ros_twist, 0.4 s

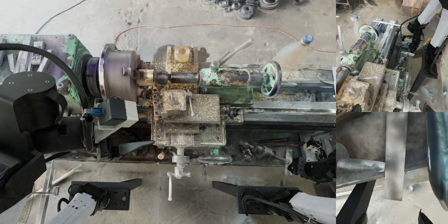R 116 -456 870, -1 2 -100, -30 -95 -1, 51. L 182 105 1346, 19 -90 -40, -98 -21 1, 59. Camera 102 52 1722, 28 2 -96, 2 -100 -2

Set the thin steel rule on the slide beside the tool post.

right_twist: {linear: {x: -0.009, y: -0.005, z: -0.073}, angular: {x: -0.19, y: 0.07, z: -0.04}}
right_gripper: {position: 0.040}
left_twist: {linear: {x: 0.000, y: 0.000, z: 0.000}, angular: {x: 0.00, y: 0.00, z: 0.00}}
left_gripper: {position: 0.058}
